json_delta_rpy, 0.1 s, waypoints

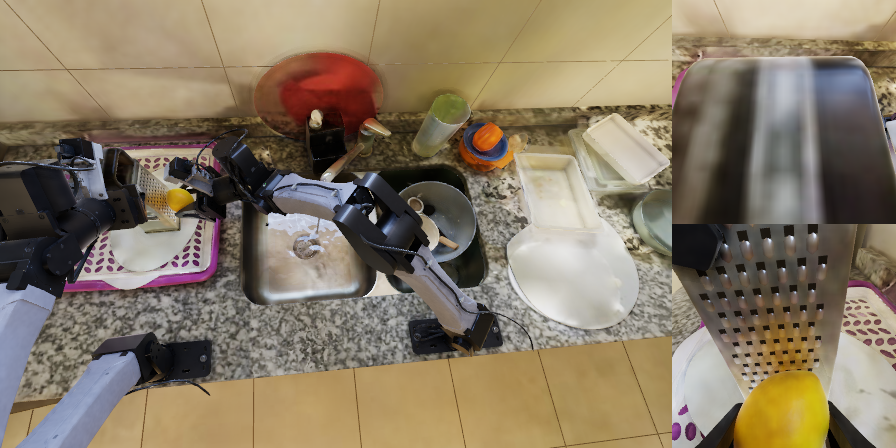R 321 265 74, -6 94 -32, 100 3 -9, 55. L 294 331 171, 71 3 -70, 5 -100 1, 65. Camera 9 -3 707, 35 -9 -93, -9 -99 6

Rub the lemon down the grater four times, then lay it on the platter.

{"right": {"position": {"x": -15.9, "y": 0.5, "z": -30.5}, "rotation": {"roll": -6.1, "pitch": 1.4, "yaw": 0.8}, "grip": 0.53}, "left": {"position": {"x": -14.8, "y": -18.7, "z": -18.4}, "rotation": {"roll": -4.1, "pitch": 4.6, "yaw": -2.9}, "grip": 0.65}}
